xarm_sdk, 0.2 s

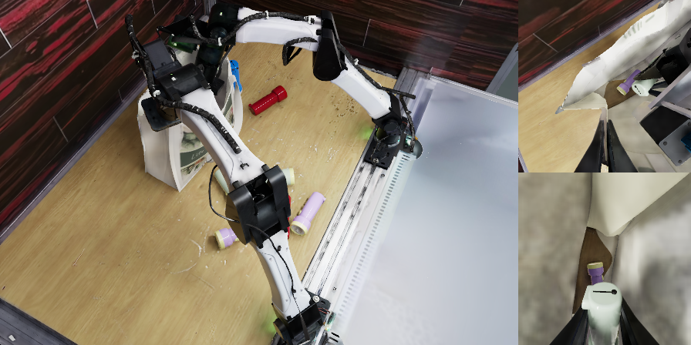R 467 -45 165, 19 42 -89, 96 12 26, 36. L 453 67 252, 49 -24 -84, -54 -84 -7, 3. Camera -17 518 969, 25 -48 -84, -89 -46 0
right.set_servo_cartesian([467.3, -45.4, 165.0, 163.5, -22.5, 103.4])
right.set_gripper_position(339)
left.set_servo_cartesian([452.9, 66.8, 251.8, -175.3, -32.7, -35.3])
left.set_gripper_position(25)

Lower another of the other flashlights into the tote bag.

right.set_servo_cartesian([472.3, -56.6, 130.0, 164.8, -12.6, 99.9])
right.set_gripper_position(0)
left.set_servo_cartesian([446.7, 66.4, 244.1, -176.5, -30.6, -34.9])
left.set_gripper_position(0)
